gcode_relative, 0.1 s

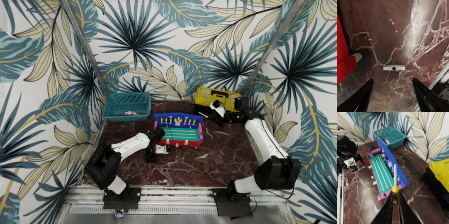R 361 -187 262, 41 70 -58, 86 -51 -1, 12. L 207 153 60, 1 0 -100, -99 -12 -1, 82. Camera -114 68 893, 63 -1 -78, 0 -100 2

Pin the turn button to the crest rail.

T1 G91 G1 X0.0 Y0.0 Z0.0 A0.0 B0.0 C0.0 S0.0
T2 G91 G1 X0.0 Y0.0 Z0.0 A0.0 B0.0 C0.0 S82.1
